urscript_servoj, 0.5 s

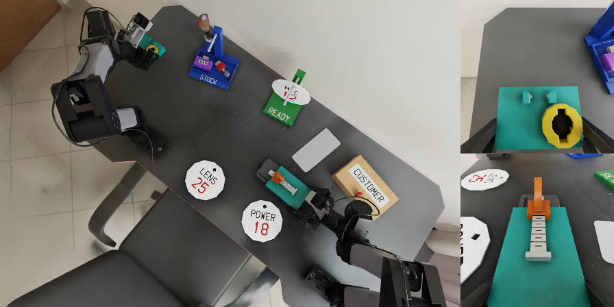R joints 31 99 14 41 -49 -37, 165 -147 17, 1 89 -45, 100 -2 0, 82. L joints 51 68 34 -28 29 42, 224 552 81, 63 1 -78, 2 -100 0, 82. Camera -6 7 952, 15 12 -98, 63 -78 0
servoj([0.5368, 1.7294, 0.2363, 0.7221, -0.8590, -0.6507]) # right
rq_move(27) # right
servoj([0.8829, 1.1842, 0.5899, -0.4811, 0.5103, 0.7378]) # left
rq_move(28) # left

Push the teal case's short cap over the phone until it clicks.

rq_move(74) # right
servoj([0.5417, 0.8676, 0.7394, -1.0319, 0.5569, 0.8892]) # left
rq_move(73) # left
